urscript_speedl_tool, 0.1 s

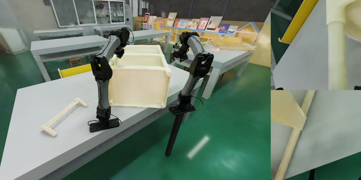R 353 356 963, -13 88 45, 96 1 27, 92. L -175 273 932, -48 54 69, 75 67 -1, 77. Camera 664, 0 56 83, 100 0 0

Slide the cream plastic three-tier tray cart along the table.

speedl(in_tool([0.000, 0.000, 0.000, 0.00, 0.00, 0.00]), a=5) # right
rq_move(0) # right
speedl(in_tool([0.036, 0.074, 0.034, 0.01, 0.06, 0.17]), a=5) # left
rq_move(49) # left
